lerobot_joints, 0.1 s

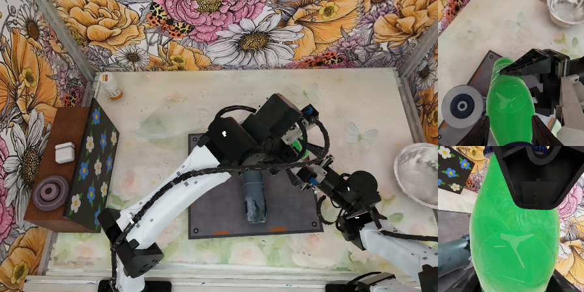R joints 20 77 22 56 -26 -37, 332 -111 206, 70 71 0, 57 -56 60, 64. L joints -51 113 127 -68 0 5, 305 -79 283, 36 -47 -80, -83 -56 -4, 46. Camera -2 34 910, 44 5 -89, 2 -100 -5
{"right_j1.pos": 19.6, "right_j2.pos": 77.3, "right_j3.pos": 22.3, "right_j4.pos": 55.5, "right_j5.pos": -26.0, "right_j6.pos": -36.8, "right_grip.pos": 68, "left_j1.pos": -51.5, "left_j2.pos": 112.6, "left_j3.pos": 127.4, "left_j4.pos": -67.7, "left_j5.pos": 0.2, "left_j6.pos": 5.1, "left_grip.pos": 49}

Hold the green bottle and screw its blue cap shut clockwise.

{"right_j1.pos": 18.8, "right_j2.pos": 77.4, "right_j3.pos": 21.5, "right_j4.pos": 54.4, "right_j5.pos": -21.3, "right_j6.pos": -36.5, "right_grip.pos": 25, "left_j1.pos": -51.2, "left_j2.pos": 111.6, "left_j3.pos": 128.8, "left_j4.pos": -69.0, "left_j5.pos": -0.2, "left_j6.pos": 4.4, "left_grip.pos": 60}
